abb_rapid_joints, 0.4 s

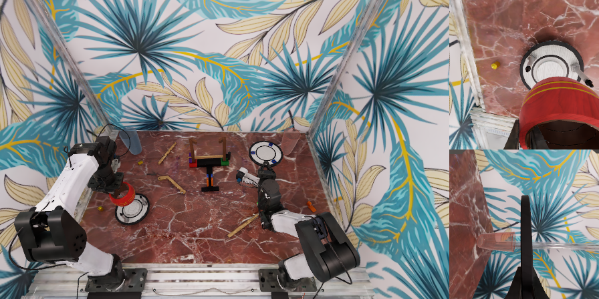R joints 20 83 23 58 29 -91, 388 -247 198, 99 -14 -4, 5 2 100, 9. L joints 5 90 81 -80 -10 3, 271 357 176, -2 18 -98, 3 -98 -18, 11. Camera -110 -60 911, 63 -2 -78, 0 -100 2
T_ROB_R: MoveAbsJ [20.2,82.8,22.6,58.4,28.7,-90.7], vmax, fine, tool0;
T_ROB_R: g_MoveTo 8.7;
T_ROB_L: MoveAbsJ [4.6,89.9,80.8,-80.3,-10.3,2.9], vmax, fine, tool0;
T_ROB_L: g_MoveTo 11.5;

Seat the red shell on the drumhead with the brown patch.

T_ROB_R: MoveAbsJ [25.9,69.7,13.4,57.3,18.4,-91.1], vmax, fine, tool0;
T_ROB_R: g_MoveTo 0.0;
T_ROB_L: MoveAbsJ [4.5,88.6,73.4,-74.0,-11.0,1.8], vmax, fine, tool0;
T_ROB_L: g_MoveTo 0.0;
